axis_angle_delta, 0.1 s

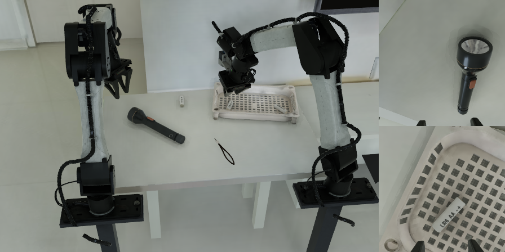R 405 -93 77, 36 10 -93, 29 -96 1, 36. L 349 260 140, -15 -19 -97, 75 -66 1, 37. Camera -741 151 876, 77 -7 -63, -9 -100 0

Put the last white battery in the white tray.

right position: 1.2 4.2 0.4; rotation: 0.02 -0.34 -0.94 7.5; gripper: 3.7
left position: 0.0 0.0 0.0; rotation: 0.07 1.00 -0.02 0.1
